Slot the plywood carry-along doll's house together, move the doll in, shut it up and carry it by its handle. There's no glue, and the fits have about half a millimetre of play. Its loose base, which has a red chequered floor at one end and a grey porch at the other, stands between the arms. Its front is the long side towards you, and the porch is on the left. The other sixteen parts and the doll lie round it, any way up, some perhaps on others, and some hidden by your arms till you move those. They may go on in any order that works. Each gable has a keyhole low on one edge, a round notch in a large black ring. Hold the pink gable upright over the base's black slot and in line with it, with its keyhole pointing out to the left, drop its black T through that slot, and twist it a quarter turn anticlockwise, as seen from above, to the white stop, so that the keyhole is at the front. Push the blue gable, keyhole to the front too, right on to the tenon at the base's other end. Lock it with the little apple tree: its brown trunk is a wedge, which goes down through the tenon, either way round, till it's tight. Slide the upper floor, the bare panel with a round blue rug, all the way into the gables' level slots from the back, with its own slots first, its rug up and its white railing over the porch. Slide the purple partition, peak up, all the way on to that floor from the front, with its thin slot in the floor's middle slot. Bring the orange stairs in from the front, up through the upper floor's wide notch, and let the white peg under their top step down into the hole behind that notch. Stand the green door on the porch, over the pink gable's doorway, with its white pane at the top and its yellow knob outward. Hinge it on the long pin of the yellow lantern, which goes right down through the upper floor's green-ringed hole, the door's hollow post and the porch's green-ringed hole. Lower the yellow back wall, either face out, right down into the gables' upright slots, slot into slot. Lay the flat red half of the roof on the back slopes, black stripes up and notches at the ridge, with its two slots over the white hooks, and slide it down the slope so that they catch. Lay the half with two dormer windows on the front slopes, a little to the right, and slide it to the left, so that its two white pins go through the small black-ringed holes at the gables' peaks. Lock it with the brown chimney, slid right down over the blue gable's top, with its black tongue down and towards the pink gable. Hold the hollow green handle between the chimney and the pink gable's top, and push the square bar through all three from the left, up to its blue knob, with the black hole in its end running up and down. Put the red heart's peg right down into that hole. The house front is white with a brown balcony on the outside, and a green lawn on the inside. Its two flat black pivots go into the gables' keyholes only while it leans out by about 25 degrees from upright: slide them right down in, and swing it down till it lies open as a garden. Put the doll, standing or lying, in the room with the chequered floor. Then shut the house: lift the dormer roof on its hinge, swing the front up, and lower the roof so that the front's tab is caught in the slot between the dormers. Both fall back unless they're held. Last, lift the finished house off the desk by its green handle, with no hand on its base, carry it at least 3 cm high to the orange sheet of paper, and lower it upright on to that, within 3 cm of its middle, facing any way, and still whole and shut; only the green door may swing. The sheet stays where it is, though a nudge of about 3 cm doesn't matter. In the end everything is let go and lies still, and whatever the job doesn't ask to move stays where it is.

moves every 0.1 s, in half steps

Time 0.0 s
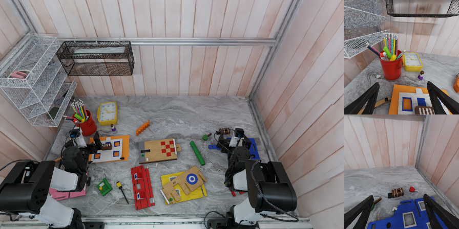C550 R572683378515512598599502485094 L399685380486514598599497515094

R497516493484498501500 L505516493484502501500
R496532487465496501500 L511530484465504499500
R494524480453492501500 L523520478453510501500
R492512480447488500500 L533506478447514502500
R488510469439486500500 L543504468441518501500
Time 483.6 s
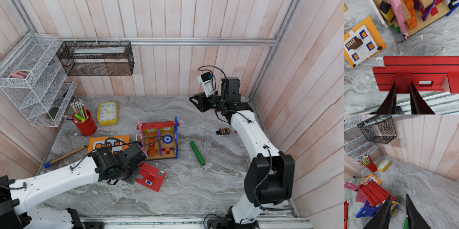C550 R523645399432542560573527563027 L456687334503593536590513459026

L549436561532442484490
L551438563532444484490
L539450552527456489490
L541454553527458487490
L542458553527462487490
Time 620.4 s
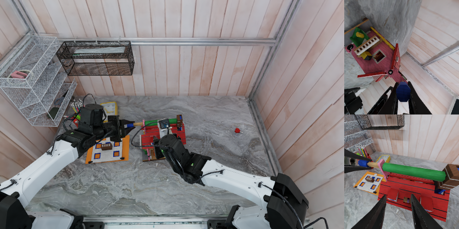C550 R488660360460540583592511539046 L461658373564550559493428569020

L502500502
L504500501
L504498499
L507500497
L507500495
L509502498
L506502499
L506504501
L508504502
L512504502
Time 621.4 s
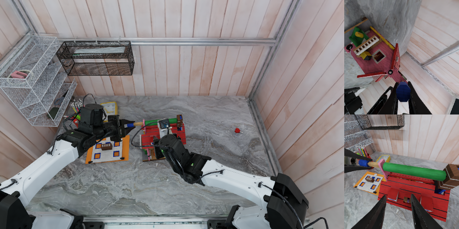C550 R488660360460540583592511539046 L461658373564550559492428569020

L514502503
L516502503
L518500502
L514500501
L510500500
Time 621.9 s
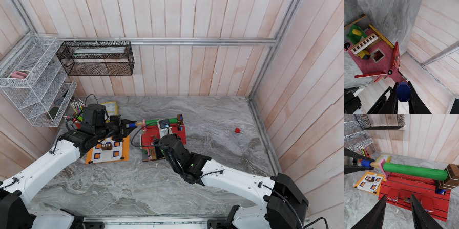C550 R488660360460540583592511539046 L463658373564549559492429569020

L508500502
L508500502
L508500502
L508500500
L506500501
hold
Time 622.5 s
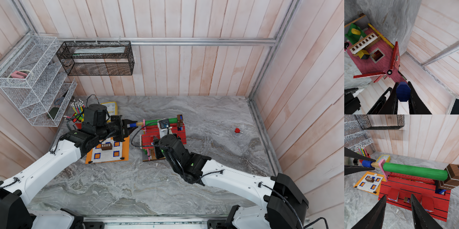C550 R488660360460540583592511539046 L464658374564549559491428569020

hold
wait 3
L504500501
L507498504
L513498505
L515498505
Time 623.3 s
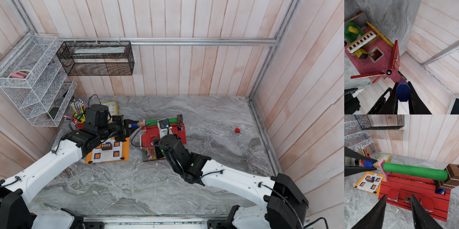C550 R488660360460540583592511539046 L466658374564549559491428569020

L515498505
L513498505
L513498505
L513498505
L513498505
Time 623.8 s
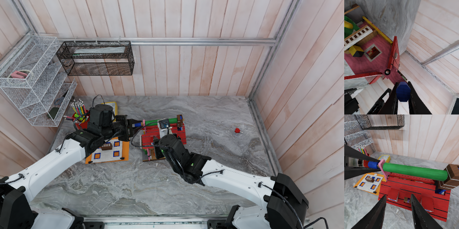C550 R488660360460540583592511539046 L469658374565548559491428569020

L513498505
L513498505
L514500503
L512500502
L508500502
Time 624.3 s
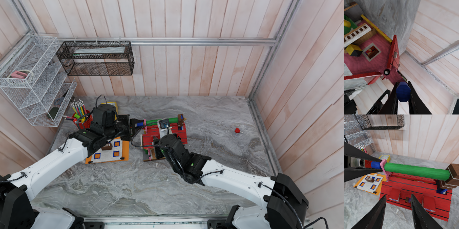C550 R488660360460540583592511539046 L471658375564549560491428568020

L506500501
L506500501
L506500501
L506500499
L504500499
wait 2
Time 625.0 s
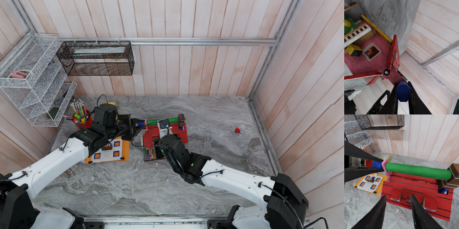C550 R488660360460540583592511539046 L472658375564549560491428569020

hold
L500500498500502502517
L500500498500502502517
L501504496500502502510
L499512494
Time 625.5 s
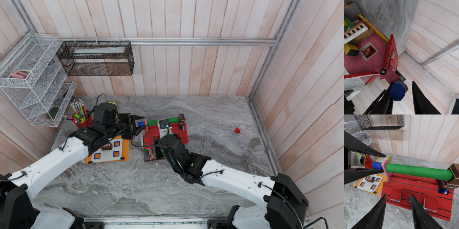C550 R488660360460540583592511539046 L472657376563548561490427568036

L499512494
L499512494
L499512494
L499512494
L499510494
L499510494
L499510494
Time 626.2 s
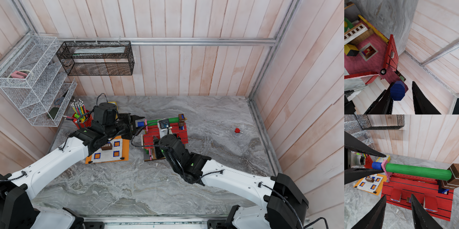C550 R488660360460540583592511539046 L472657375563548561491427567036

L499510494
L499510496
L499508496
L498504500
L495502503
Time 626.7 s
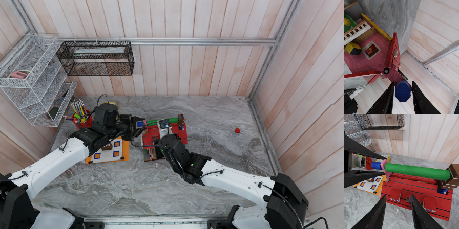C550 R488660360460540583592511539046 L472658374564549559492428569036

L495500503
L495500503
L495500503
L495502503
L495500503
L495500503
L498502502
L484498489498498502500
L470494476495500503500
L461482462497502505500
L456474455499506506500
L452474466509514514500
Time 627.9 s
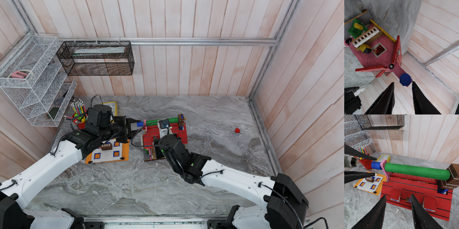C550 R488660360460540583592511539046 L468657371563551558494429570036

L451478482518518520500
L463486491517516518500
L477492502517514516470
L488492508516514511470
L489492514516510509486
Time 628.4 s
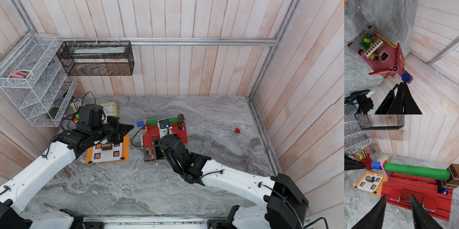C550 R488660360460540583592511539046 L460657369561554558507424564003

L491494515515508507500
L499498514509506504500
L507502514505504503500
L511504516
L513502517
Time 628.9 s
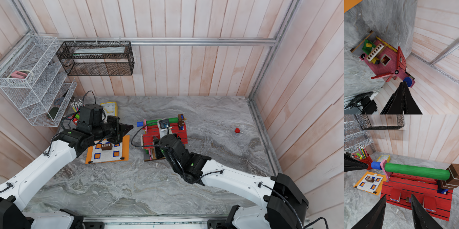C550 R488660360460540583592511539046 L459659371560556557511423563003

L511498516
L509492514507502497500
L508490512507502497500
L508490512506500499500
L506488509507500497500
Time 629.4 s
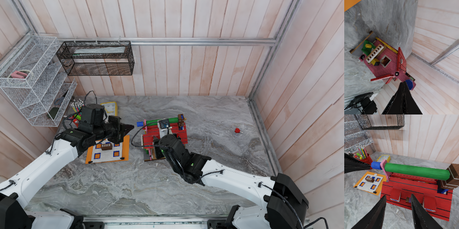C550 R488660360460540583592511539046 L460660371560556557511423563003

L506488509507500497500
L506488511507500497500
L504490509
L503494507
L501494504
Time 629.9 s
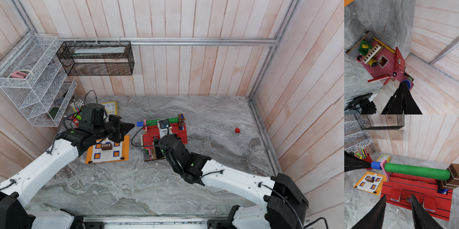C550 R488660360460540583592511539046 L460659373561554558510422561003

L502496502
hold
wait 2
L508496502
L514496503
L515494505500498500500
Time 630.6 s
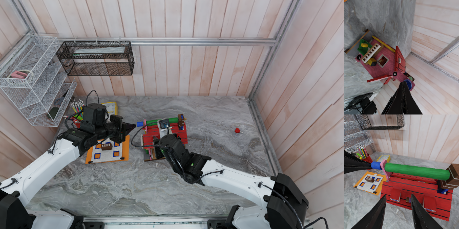C550 R488660360460540583592511539046 L462659372562554557511422562003

L513490507
L513484509
L513482509
L515482509
L509484508
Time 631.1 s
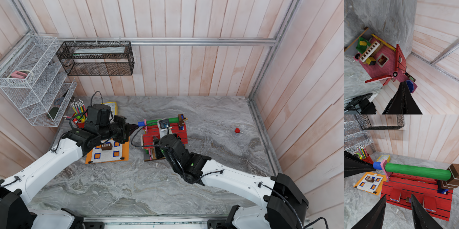C550 R488660360460540583592511539046 L465660372561555557511423562003

L504484509
L500484508
L500484508
L501484506
L501484506
L501484506
L501488504
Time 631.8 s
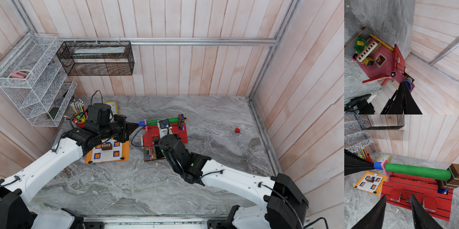C550 R488660360460540583592511539046 L465659373560554558511422562003

L502492502
hold
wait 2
R522500492494508499500 L485498491498504500500
R544502484488516498500 L471498484
R574506486482528500500 L464488477
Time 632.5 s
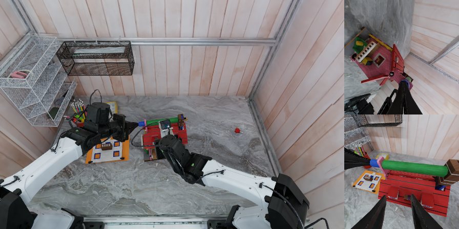C550 R491661359463543582593511535046 L464658374561554559510422561003

R595502492480540506500 L461478470500502500500
R578500497484534507500 L471482470
R583510502485538505500 L483492474
R587518505483540505500 L490504480
R575512505487534506500 L491508484495504503500
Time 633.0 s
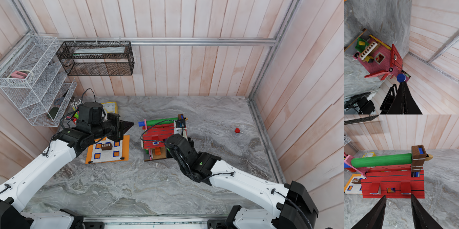C550 R505663359480551583598517514046 L460655371561552559509421561003

R582510506487538506500 L491508486
R586512507487540506500 L492504488
R572510506489534504500 L496502491
R576510509489536504500 L499502494
R581510512489540506500 L499504496
